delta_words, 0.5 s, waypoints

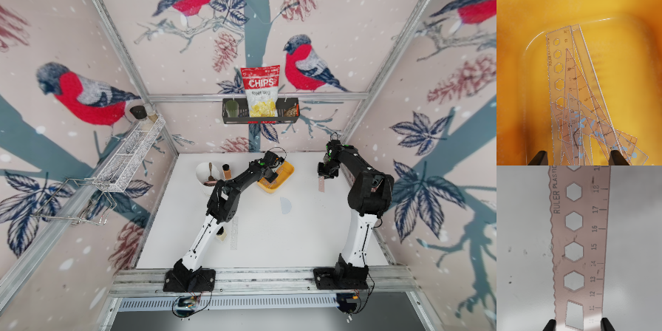R 421 720 526, 2 99 15, 95 3 -30, 30. L 135 744 562, 37 81 46, 62 15 -77, 40. Camera 798, -1 76 65, 100 1 0

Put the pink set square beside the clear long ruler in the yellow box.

R left 163 up 38 away 25 tipaway 8 cw 12 tipleft 9 close 30 L left 109 up 87 near 82 tipnear 9 ccw 7 tipleft 2 open 15
